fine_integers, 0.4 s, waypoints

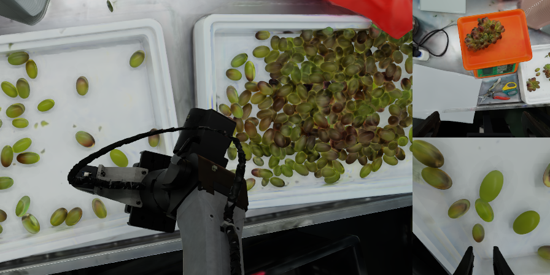R 262 -356 53, -12 4 -99, 96 -27 -12, 24. L 275 254 385, 47 -1 -88, 0 -100 2, 93. Camera 377 -51 1054, -4 -38 -92, -4 -92 39
26219,-35608,5331,-24189,-18347,1014,2450,27526,25367,38523,30330,87,7565,9320

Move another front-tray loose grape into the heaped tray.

25738,-35182,4941,-24065,-18380,1197,2542,27522,25353,38522,30324,86,7564,9320
